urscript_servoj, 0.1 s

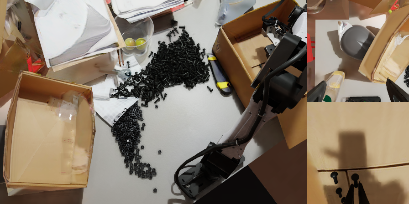R joints -67 118 88 -58 -1 -53, 158 -592 43, 4 -2 -100, -23 -97 1, 5. L joints 13 77 97 -86 7 12, 269 274 304, 43 -2 -90, -1 -100 2, 92. Camera -14 -18 932, 29 -19 -94, -55 -84 0
servoj([-1.1730, 2.0677, 1.5386, -1.0135, -0.0206, -0.9333]) # right
rq_move(241) # right
servoj([0.2272, 1.3504, 1.6999, -1.4951, 0.1259, 0.2157]) # left
rq_move(0) # left

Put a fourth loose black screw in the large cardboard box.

servoj([-1.1827, 2.0671, 1.5293, -1.0129, -0.0462, -0.9418]) # right
rq_move(255) # right
